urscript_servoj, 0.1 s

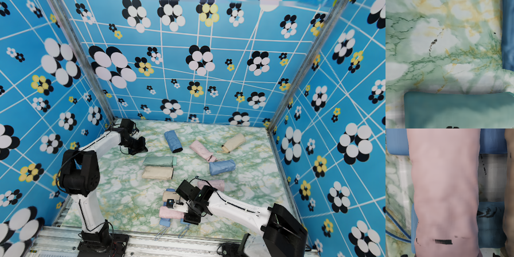R joints 59 83 51 -45 -5 -27, 132 -53 69, 3 25 -97, 100 -6 1, 62. L joints -1 113 86 -45 24 -25, 438 223 89, 26 -42 -87, 26 -84 48, 0. Camera -75 -69 874, 67 3 -74, 7 -100 2
servoj([1.0380, 1.4500, 0.8897, -0.7840, -0.0924, -0.4693]) # right
rq_move(84) # right
servoj([-0.0235, 1.9788, 1.5047, -0.7794, 0.4270, -0.4344]) # left
rq_move(255) # left

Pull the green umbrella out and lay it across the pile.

servoj([1.0235, 1.4442, 0.8870, -0.8203, -0.1003, -0.4849]) # right
rq_move(80) # right
